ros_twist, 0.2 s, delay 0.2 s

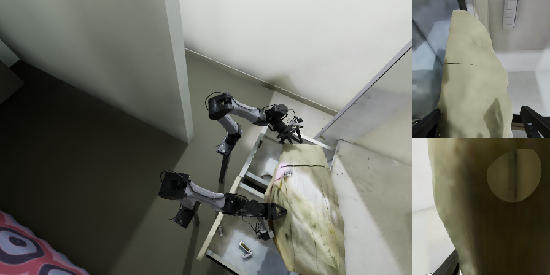R 381 -75 275, 85 46 -24, -27 1 -96, 59. L 326 279 268, 92 -35 -15, 11 -12 99, 92. Camera 177 -361 1256, -23 39 -89, 86 51 0

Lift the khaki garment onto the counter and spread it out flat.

right_twist: {linear: {x: 0.019, y: -0.002, z: 0.058}, angular: {x: 0.06, y: 0.04, z: -0.01}}
right_gripper: {position: 0.056}
left_twist: {linear: {x: 0.022, y: -0.008, z: 0.087}, angular: {x: 0.06, y: 0.04, z: -0.02}}
left_gripper: {position: 0.092}
